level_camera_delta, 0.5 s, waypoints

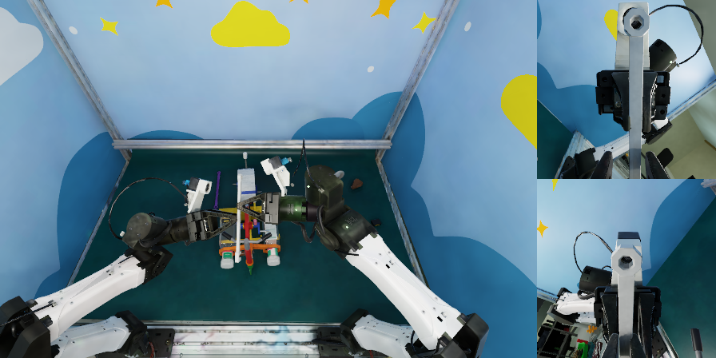R -54 493 317, -98 14 13, 19 81 56, 8. L -78 516 299, 97 -25 8, -17 -81 -56, 25. Camera 871, 0 78 63, 100 0 0

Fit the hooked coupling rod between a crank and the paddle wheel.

R501499499500500500492 L486495496502501499499
